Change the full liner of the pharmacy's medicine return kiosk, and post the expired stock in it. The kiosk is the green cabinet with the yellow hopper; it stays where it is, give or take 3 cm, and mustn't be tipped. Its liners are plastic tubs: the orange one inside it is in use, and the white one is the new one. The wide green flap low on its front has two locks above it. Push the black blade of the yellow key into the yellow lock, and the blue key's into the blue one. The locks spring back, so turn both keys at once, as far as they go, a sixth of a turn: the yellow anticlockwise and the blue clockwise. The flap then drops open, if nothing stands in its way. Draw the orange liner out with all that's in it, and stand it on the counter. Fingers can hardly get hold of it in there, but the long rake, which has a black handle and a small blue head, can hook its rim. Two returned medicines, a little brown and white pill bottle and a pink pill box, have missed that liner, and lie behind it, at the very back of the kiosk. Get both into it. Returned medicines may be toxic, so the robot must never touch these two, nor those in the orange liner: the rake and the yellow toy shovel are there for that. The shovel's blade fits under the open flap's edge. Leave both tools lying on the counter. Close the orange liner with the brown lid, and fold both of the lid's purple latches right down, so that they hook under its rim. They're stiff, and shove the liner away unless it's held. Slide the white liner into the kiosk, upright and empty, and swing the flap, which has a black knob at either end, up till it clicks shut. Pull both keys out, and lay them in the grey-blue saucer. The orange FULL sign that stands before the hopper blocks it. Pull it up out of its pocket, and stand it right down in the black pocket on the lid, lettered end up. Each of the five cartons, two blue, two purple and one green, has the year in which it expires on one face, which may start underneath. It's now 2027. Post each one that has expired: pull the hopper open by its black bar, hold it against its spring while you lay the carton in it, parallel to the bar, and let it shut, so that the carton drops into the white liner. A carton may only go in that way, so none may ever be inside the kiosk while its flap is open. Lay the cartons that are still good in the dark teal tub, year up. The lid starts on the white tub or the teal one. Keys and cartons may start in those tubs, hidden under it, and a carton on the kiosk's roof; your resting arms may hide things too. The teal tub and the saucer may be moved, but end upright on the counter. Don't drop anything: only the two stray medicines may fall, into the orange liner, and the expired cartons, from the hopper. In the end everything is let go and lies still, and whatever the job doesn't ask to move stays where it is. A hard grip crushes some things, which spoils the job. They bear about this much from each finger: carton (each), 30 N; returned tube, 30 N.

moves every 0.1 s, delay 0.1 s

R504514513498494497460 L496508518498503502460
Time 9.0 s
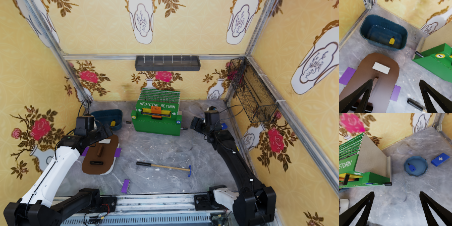C550 R545669372490566574593533483093 L410672360498575566591474532093

R509529526496487494460 L492516536496506503460
R515539540496482489473 L488524553494508505470
R517537546498478486492 L488521562497511506490
R514531549502474485500 L489515566500513507494
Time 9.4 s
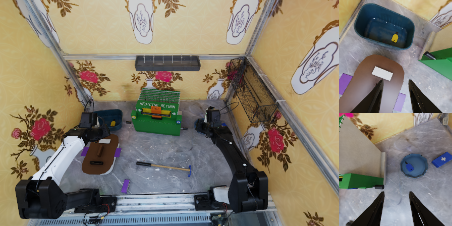C550 R550682379489574566596526488049 L407683368498583556592480533048

R513524552504472485500 L488514567500514507500
R513525553505471485500 L487518564498514507500
R514529552503471485500 L487522560496514507500
R513530546501472485500 L487524558495514507500
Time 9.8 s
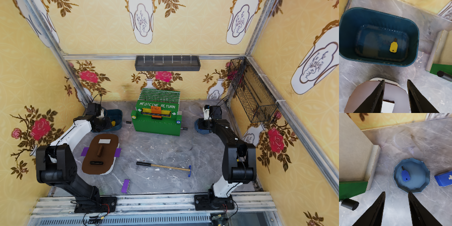C550 R555696393484580558599513509047 L403693387499587550596488523045

R512530540500473486500 L487526558494514507500
R506517525501480490500 L487524554494513508500
R502507511501487494500 L488524548494513508500
R499499502501492497500 L492514528495509506500
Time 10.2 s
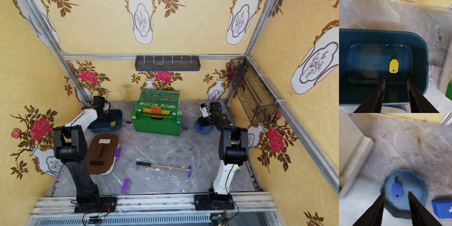C550 R559706404482583553595502530047 L399702407499589545599495512045

R499496502501495499500 L495507512497506504500
R499496503501497500500 L496501500497503502500
R500496503 L496498500
R500497503 L496497502
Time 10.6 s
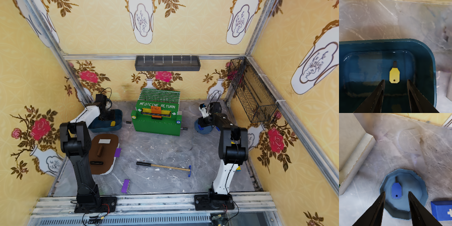C550 R559706404481583553594499534047 L399706411499591541600498506045

L496498502
L496500502
R500502499 L498502501
R500502499 L499503500
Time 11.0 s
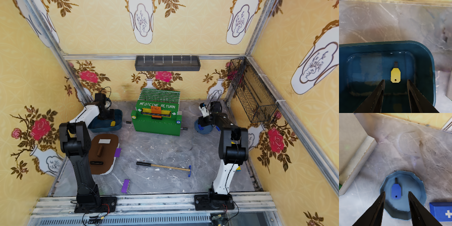C550 R559705405480582554594499535047 L398704411499591542600499506045

hold
R500502500
hold
hold
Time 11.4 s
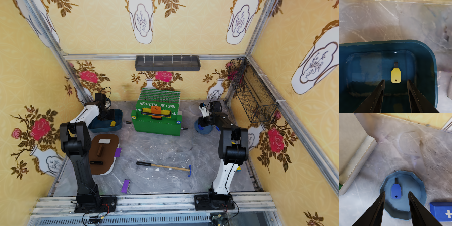C550 R559705405480582553594500535047 L398705411499591541600499505045

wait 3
R500510499 L500510501501501500500
R500520499 L500519501
R500525498 L500525501
R500528497 L500529500
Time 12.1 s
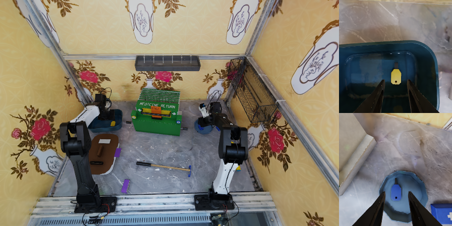C550 R559708405480582553594500535047 L398707412499591542600499505045

R500524499 L500526501
R500520501 L500523502
R501520501 L500522502
R500521500 L500522502
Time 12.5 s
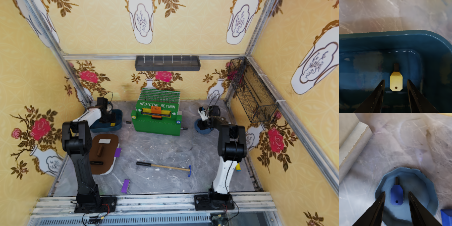C550 R559715404480583552594500535047 L398714412499591541600499505045

R500516500 L500517500
R500510500 L500512500
R500504500 L500506500
R500503499 L500505500
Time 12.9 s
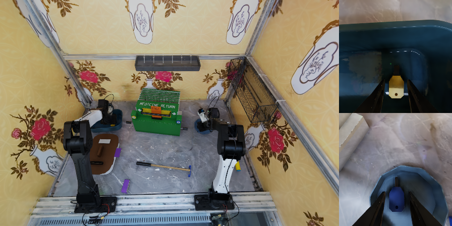C550 R559719404480583553593500536047 L398718412499591541600499505045

R500503498 L500506499
R500503498 L500506498
L500505498
L500504498
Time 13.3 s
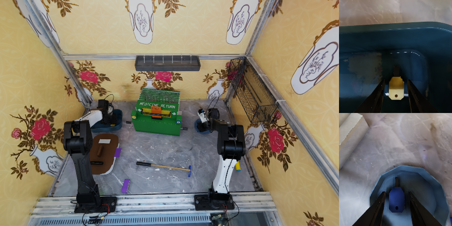C550 R559720404480582553593500536047 L398718412499591542600499505045

L500502499
hold
hold
hold
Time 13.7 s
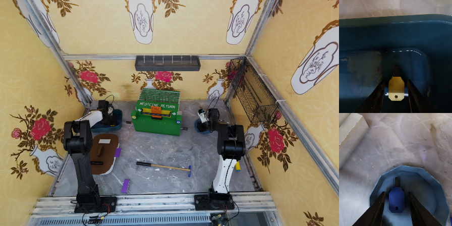C550 R559720404480582553593499536047 L398719412499591542600499505045

hold
R500500499500500500460 L500500500500501500460
R500500499500500500460 L500500500499501500460
R500500500500500500472 L500500500500501500472
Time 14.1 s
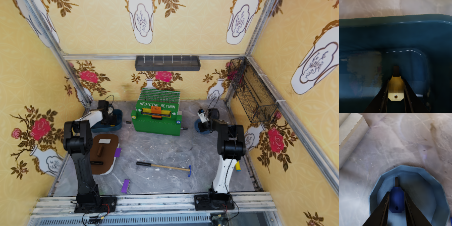C550 R559720404480582553593499536029 L398719412499591542600499504029

R500500499500500500472 L500499500500500500472
R500500499500500500472 L500499500500500500472
R500476500 L500475500
R500452500501500500490 L500451501502500500490
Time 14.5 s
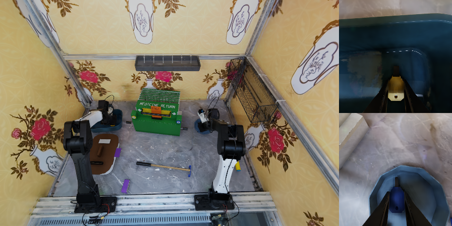C550 R559720404480582554593499536029 L398719412499591542600500504029

R497436498502501499490 L505436501503501500490
R495422501505501498490 L510426502505502500490
R487430482504504498490 L520430486504502501490
R480446462500507499490 L529439471502502501490
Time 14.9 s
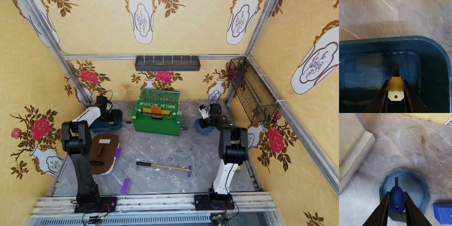C550 R559708404480582554594500535029 L398711412499591540600500504029

R472458444498510499490 L541449458500504501490
R471463438497512499490 L549458452500504501490
R475463440498515498490 L549462451500504500490
R479462441499517497490 L547462452501503500490
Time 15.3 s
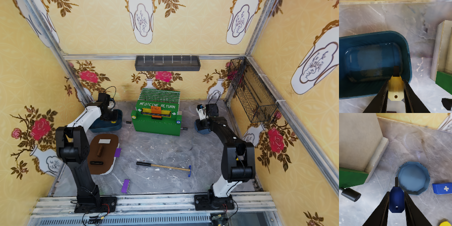C550 R549692388485582556596499528029 L410696401501591541600500497029

R476465445500520497490 L545460455502502500490
R473469448500522497490 L544460455503501500490
R462476460501524498490 L544462453502501500490
R455482470501526499490 L542464452502501500490
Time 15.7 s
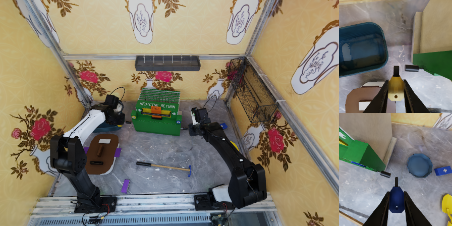C550 R536681371492581557599498517029 L427687388504591541600500490029

R447485481501527501490 L541469452501501500490
R442486488502527503490 L540473452501500500490
R465494508502524503490 L528486482500499500490
R488500525502521501490 L516496512499497499490
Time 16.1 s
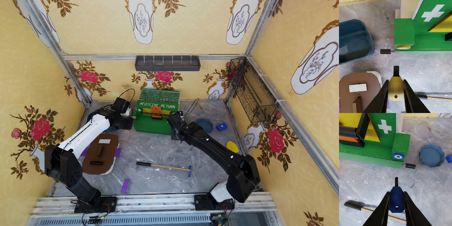C550 R513679363499583555600500502029 L443679375507591541599500483029

R509498526503516500490 L503498522500496499490
R510492518504510499490 L500496516501496499490
R506487508505505499490 L500492503502498499490
R503486506505503499490 L501487501503498498490
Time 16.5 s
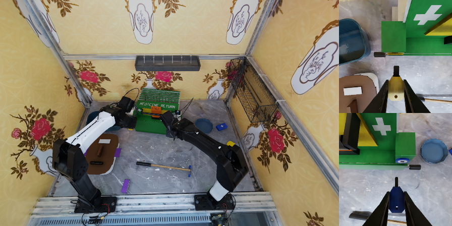C550 R511683368506584553599500489029 L445682379506592539599500485029

R503486506505503498490 L501487501503498498490
R503486506505502498490 L501487501503498498490
R503488504504502498490 L501487501503499499490
R502494501 L501489500
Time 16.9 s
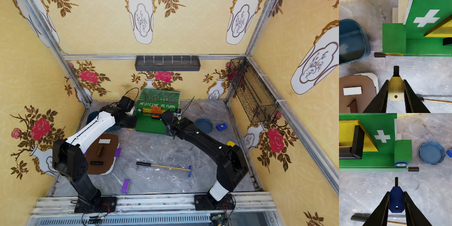C550 R512680369507583556599501487029 L445681380506592539599499486029

R502497500 L500492499
R501499500 L500494498
L499495499
L499496499
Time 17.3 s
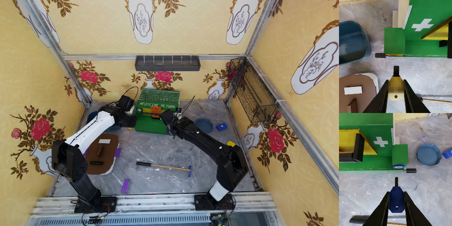C550 R513679370509582557599499486029 L445679380507591540599499486029

L499498500
hold
hold
hold
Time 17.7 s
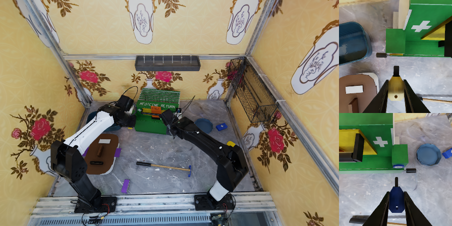C550 R513679370509582557599499486029 L445679380506591541599499487029

R502500504 L501499504
R506499508501499500490 L501499508500501501490
R506499510 L501500511
R506500513 L501506512
R501500510 L500513508496501502490
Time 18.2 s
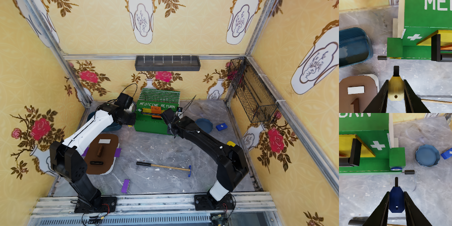C550 R515679371510581557599499485029 L445674382508589545599498487029

R498501507 L499517505495501503490
R496502504500497501490 L498517503496501503490
R496503503 L498515503496501502490
R497503503 L498514503497501502490
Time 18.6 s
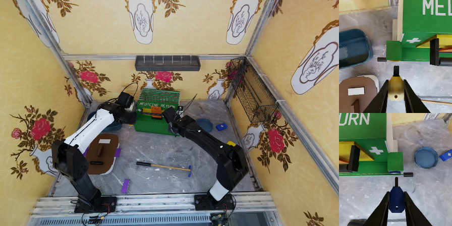C550 R515678373510581558599499485029 L446675383507590544599499486029

R497503502 L499514503497501502490
R497503502 L499513502497501502490
R498503501 L499509502
R499503500 L499504501
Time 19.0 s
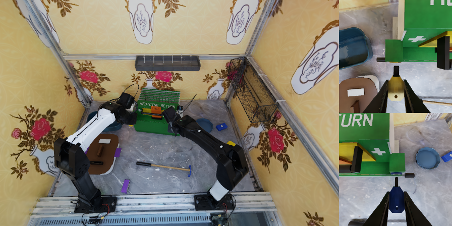C550 R514678373508581558599500486029 L446677383506591542599500486029

R500502500
hold
R501501499
R501501499
R501501499
R501501499
R501501499
R501501499
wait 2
R502502502 L501500502
R502502504499500499490 L501501504
R502502506 L501501506
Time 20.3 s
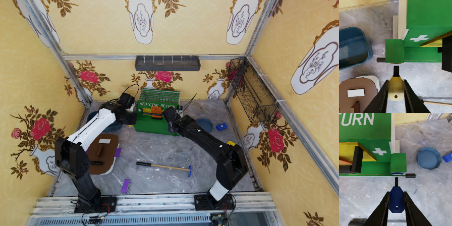C550 R514679374508581558599500487029 L445678383506591541599501485029

R501501506 L501501507
R499498507 L501499509
R498495508 L501498509
R498495509 L501498510
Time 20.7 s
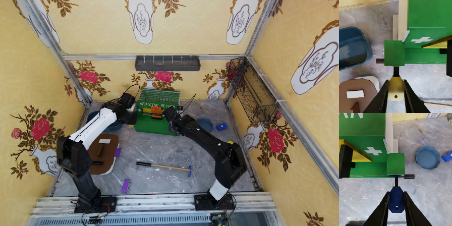C550 R516681375510582556599498486029 L445679385505591541599501485029

R498494511 L501499509
R498493511 L502498508
R498492512503500502490 L502498507
R498491512504501502490 L501498505
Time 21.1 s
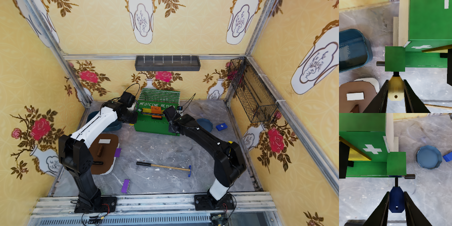C550 R516682375509583554599497488029 L445679387505591541599501486029

R498490512504501502490 L501498503
R498490512504501501490 L501498503
R498490512504501501490 L501498503
R498490512505501502490 L501498503
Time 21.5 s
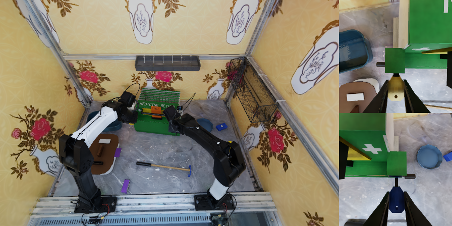C550 R516682375509584553599497488029 L446679387505591541599501486029

R498491512506501502490 L501499501
R498491512506501502490
R498491511506501502490
R498491511506501502490
R498491511506501502490
R498491511506501502490
R498491511506501502490
R498491511506501502490
R498491511506501502490
R497491505506502502490
R497491498507502503490
R496490495507502503490
R495490491507502502490
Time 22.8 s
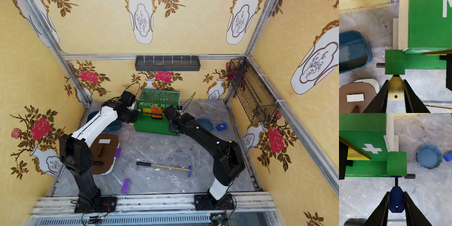C550 R516682375509584553599497488029 L446679388505591541599501486029

R494489488505501502490
R494489485505501502490
R497491485503501501490
R500495485
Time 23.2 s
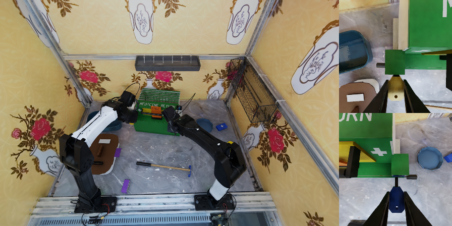C550 R513680375508581558599500487029 L446679388505591541599501486029

R503500484
R504501484
R504501484
R504501484
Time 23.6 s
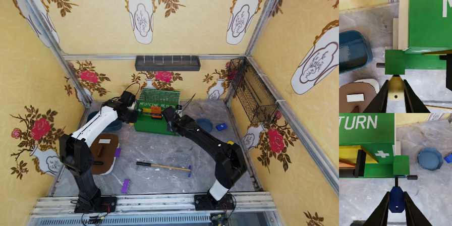C550 R513679375507580559599501486029 L446679388505591541599501486029

R503501486
R503503489497500499490
R503504493497500499490
R502505495
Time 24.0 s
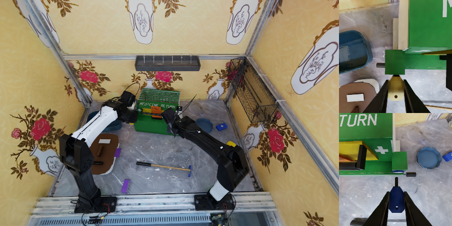C550 R513678372508580559599501486029 L446679388505591541599501486029

R501503497
hold
hold
hold
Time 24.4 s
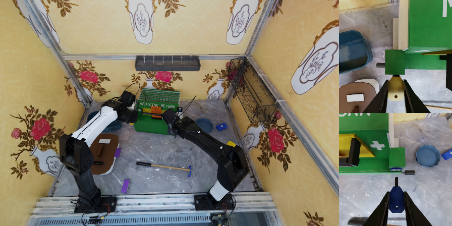C550 R514679371509581557599499486029 L446679388505591541599501486029

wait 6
R499500503
R500500506500499500490
R501500508
R501499510
R501499510
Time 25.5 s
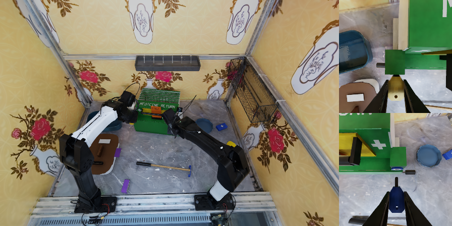C550 R514679371508582557599500487029 L446679388505591541599501485029

R501499509
R499499508
R498499508
R499499508
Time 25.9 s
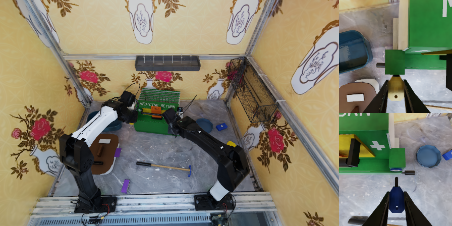C550 R515679371508582557599500487029 L446679388505591541599501485029

R498499508
R499500507
R499501505
R499502502
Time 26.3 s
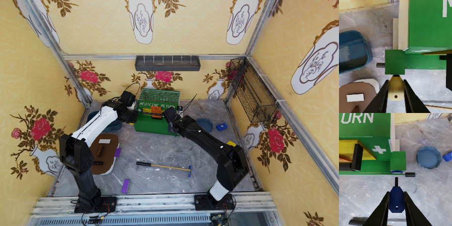C550 R514679373507581558599500487029 L446679388505591541599501485029

hold
hold
hold
hold
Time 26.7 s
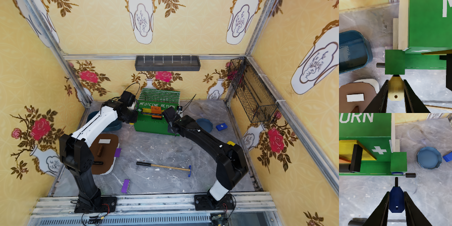C550 R514679373507581558599500487029 L446679388505591541599501485029

R501500502
R502500505500501499490
R502501506
R503501507
R503502506
R503501506
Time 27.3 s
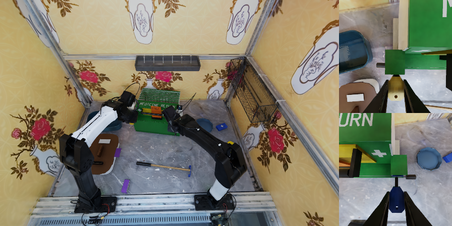C550 R514679375508582557599499487029 L446679388505591541599501485029

R502500507
R501500507
R500499507
R500500506
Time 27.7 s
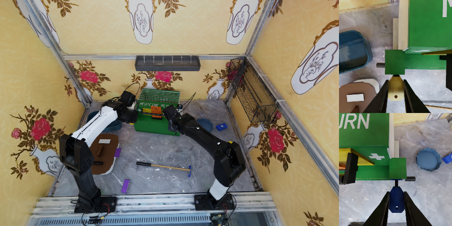C550 R515680377509582557599499486029 L446679388505591541599501485029

R500500504
R500499502
hold
hold
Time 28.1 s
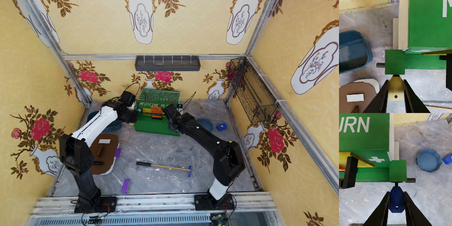C550 R515680378509582557599499486029 L446679388505591541599501485029

R501500505 L501500505500499499490
R501500510 L501501509
R496498510502499510490 L506501507499501489490
R491497508503497519490 L510501506498502480490
R488494505506495531490 L512499505497503468490
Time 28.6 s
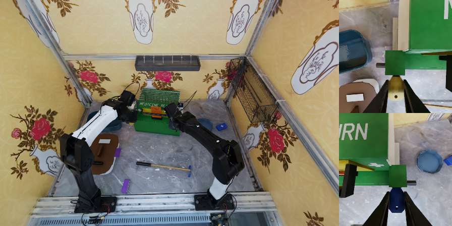C550 R515680380506582557599502486029 L446679388508592539599497486029

R484490506509494540490 L514497503496504460490
R484487507511494546490 L514494502497504454490
R484484507512494548490 L514492503497504451490
R485481508513493549490 L512491505498504451490
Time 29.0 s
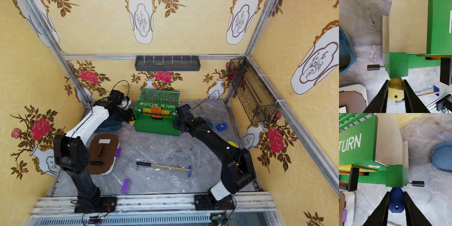C550 R515680380478577560592536488029 L446679389540585535592462487029

R486478508515493549490 L510489506499505451490
R489478507515494547490 L508490507501504453490
R491477507516496544490 L506490509502504456490
R494485505512498539490 L504495508500502461490
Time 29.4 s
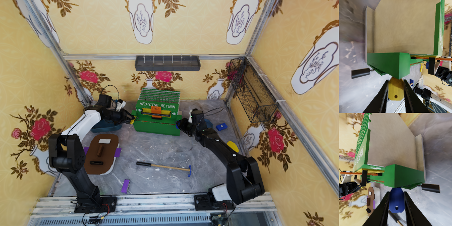C550 R515680380447556564567574492029 L445679389573561531566426491029

R497493504508500535490 L501500507498500466490
R497496503504500524490 L501501506498500476490
R497499502501501514490 L501502505499500485490
R497499502500501507490 L501502505500501492490
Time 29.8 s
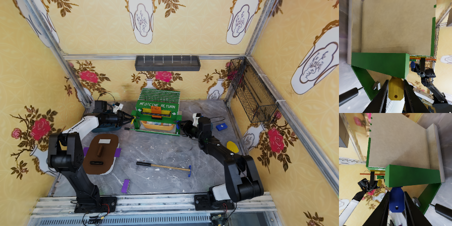C550 R515680380433535566543590495029 L445678389586540531544410496029

R498499502501501504490 L501502504501501494490
R499499502501501503490 L501502503502501495490
R498499502 L501502503502501495490
R497500502 L501502503502502496490
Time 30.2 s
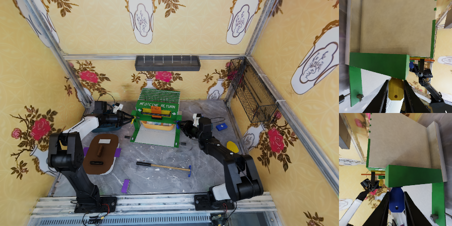C550 R515680380432534566540592494029 L445678389587538531540408497029

R498499502 L501502503502502497490
R498499502 L500502503502501498490
R498499502 L501502503
R498500502 L501502503
